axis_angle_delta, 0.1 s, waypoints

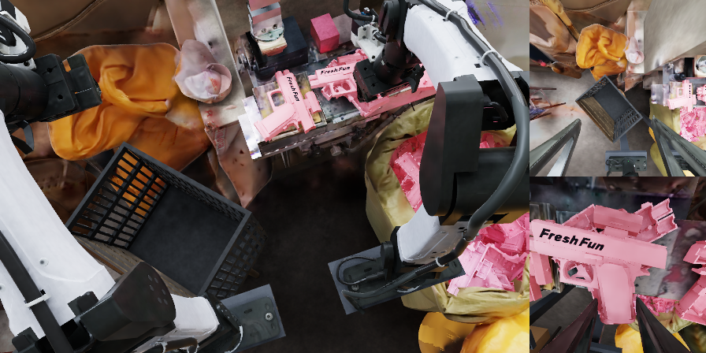R 318 -241 36, 16 10 -98, 9 -99 -9, 47. L 344 231 272, 47 0 -88, -1 -100 0, 92. Camera -10 0 694, 34 1 -94, -30 -94 -12

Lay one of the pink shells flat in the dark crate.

right position: 0.4 -0.1 4.7; rotation: -0.27 -0.88 0.38 1.0; gripper: 3.3
left position: 0.0 0.1 0.0; rotation: 0.42 -0.44 0.79 0.5
